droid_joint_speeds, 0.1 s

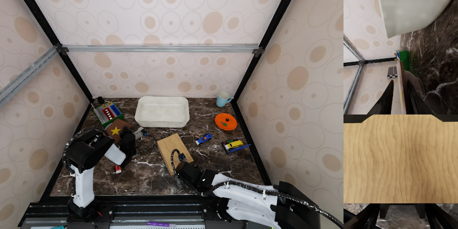R joints 58 65 23 -23 15 28, 163 -132 36, 44 21 -87, 43 -90 0, 83. L joints -28 120 36 69 -50 79, 423 222 68, 91 38 -18, -17 -5 -98, 27. Camera -58 -53 795, 64 -2 -77, -1 -100 1

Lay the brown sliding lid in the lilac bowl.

[0.00, 0.00, 0.00, 0.00, 0.00, 0.00, 0.09, -0.05, -0.01, -0.04, 0.05, -0.04, -0.02, 0.69]
